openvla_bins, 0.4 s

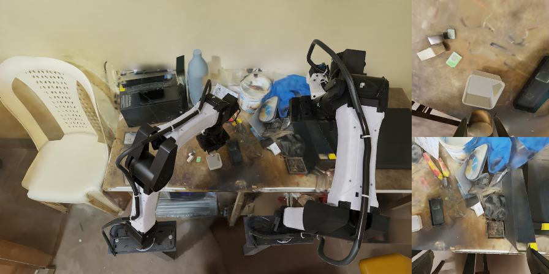R 291 -68 671, 0 6 100, 100 -3 0, 92. L 23 48 855, -1 54 84, 86 -42 27, 23. Camera 845, 0 -53 -85

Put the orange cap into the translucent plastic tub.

128 128 128 128 128 128 255 131 136 139 127 138 143 55
